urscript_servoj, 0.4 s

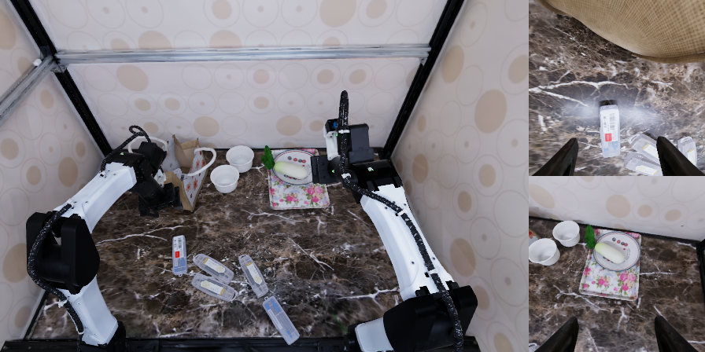R joints 10 81 86 -46 1 0, 393 -236 303, 74 12 -66, 17 -99 1, 71. L joints -11 106 90 -66 7 -23, 369 221 130, 12 -14 -98, 21 -96 17, 72. Camera -137 -69 882, 65 0 -76, -1 -100 0
servoj([0.1732, 1.4147, 1.5010, -0.8095, 0.0211, -0.0062]) # right
rq_move(64) # right
servoj([-0.1898, 1.8531, 1.5764, -1.1572, 0.1229, -0.3945]) # left
rq_move(62) # left

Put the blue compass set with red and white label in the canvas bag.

rq_move(61) # right
servoj([-0.2984, 1.9085, 1.4062, -1.2016, 0.0662, -0.4991]) # left
rq_move(60) # left
